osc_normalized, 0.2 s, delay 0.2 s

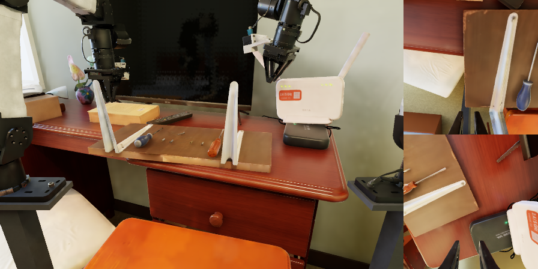R 294 -182 197, 20 18 -96, 79 -62 4, 25. L 319 301 137, 1 0 -100, -22 -98 -1, 15. Camera -408 1 289, 94 2 -35, 2 -100 -1

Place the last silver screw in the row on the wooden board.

[0.005, 0.102, -0.050, -0.002, 0.010, 0.083, 0.48, -0.002, 0.000, 0.002, 0.000, 0.000, 0.000, 0.69]
